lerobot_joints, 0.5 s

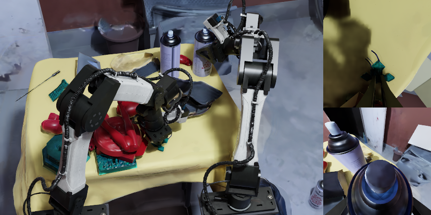R joints -14 128 92 -13 -55 -42, 544 -230 114, 57 69 -44, 77 -64 -2, 68. L joints -46 110 67 -40 3 19, 240 -35 17, 4 -12 -99, -91 -41 1, 11. Camera -576 51 1125, 65 -8 -76, -12 -99 0
{"right_j1.pos": -14.3, "right_j2.pos": 127.8, "right_j3.pos": 91.5, "right_j4.pos": -12.8, "right_j5.pos": -54.5, "right_j6.pos": -42.2, "right_grip.pos": 72, "left_j1.pos": -46.4, "left_j2.pos": 109.6, "left_j3.pos": 66.7, "left_j4.pos": -40.2, "left_j5.pos": 3.1, "left_j6.pos": 19.2, "left_grip.pos": 12}

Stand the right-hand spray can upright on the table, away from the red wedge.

{"right_j1.pos": -14.3, "right_j2.pos": 127.8, "right_j3.pos": 91.6, "right_j4.pos": -13.0, "right_j5.pos": -54.5, "right_j6.pos": -42.2, "right_grip.pos": 66, "left_j1.pos": -46.5, "left_j2.pos": 109.3, "left_j3.pos": 67.9, "left_j4.pos": -40.1, "left_j5.pos": 3.0, "left_j6.pos": 19.2, "left_grip.pos": 5}
